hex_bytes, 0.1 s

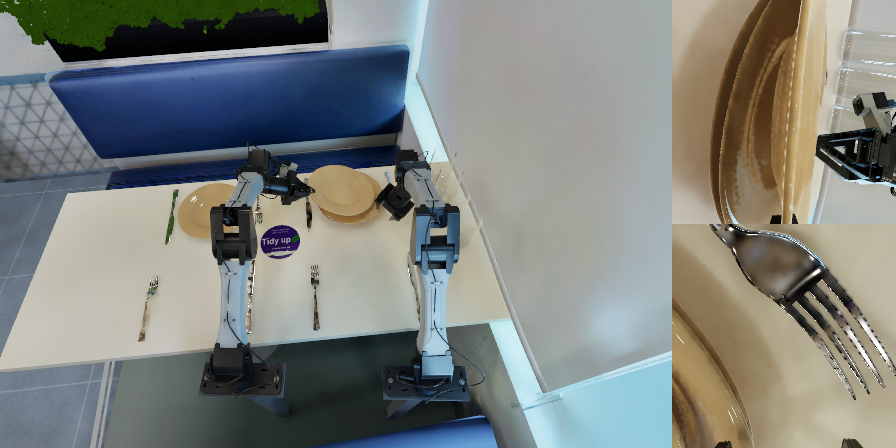R 141 937 663, -28 95 15, 74 32 -60, 50. L -98 901 724, 89 42 15, 41 -91 12, 3. Camera 972, -2 83 55, 100 2 0

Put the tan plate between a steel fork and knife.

7FA7FD8218008008007497FF81F7F38048077E8FFF
